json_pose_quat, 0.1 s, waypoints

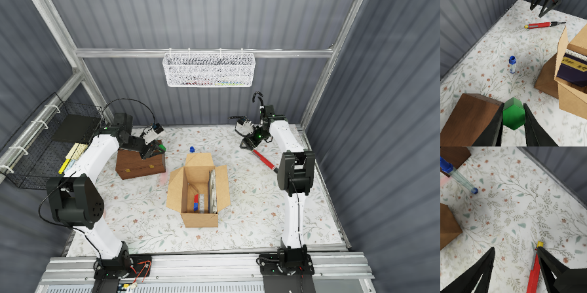R 510 -188 130, 28 50 -82, 80 -59 -9, 68. L 417 196 202, 33 -62 -71, -88 -47 0, 26. Camera -128 -49 877, 64 -1 -77, -2 -100 0
{"right": {"position": [0.510, -0.188, 0.130], "rotation": [0.172, -0.857, -0.418, -0.248], "gripper": 0.068}, "left": {"position": [0.417, 0.196, 0.202], "rotation": [0.197, 0.793, -0.475, 0.325], "gripper": 0.026}}

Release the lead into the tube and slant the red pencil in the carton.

{"right": {"position": [0.493, -0.252, 0.085], "rotation": [0.073, -0.925, -0.361, -0.096], "gripper": 0.067}, "left": {"rotation": [0.195, 0.794, -0.474, 0.326], "gripper": 0.000}}
